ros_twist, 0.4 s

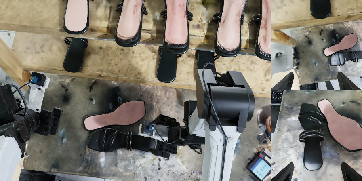R 250 -57 88, 7 68 -73, 100 -7 3, 84. L 260 242 292, 54 -8 -84, -18 -98 -2, 80. Camera 55 -22 1069, 34 3 -94, 9 -100 0

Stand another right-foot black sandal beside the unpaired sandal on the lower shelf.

right_twist: {linear: {x: -0.002, y: 0.012, z: -0.025}, angular: {x: 0.02, y: -0.01, z: 0.11}}
right_gripper: {position: 0.084}
left_twist: {linear: {x: 0.000, y: 0.002, z: 0.001}, angular: {x: -0.01, y: -0.02, z: 0.01}}
left_gripper: {position: 0.081}
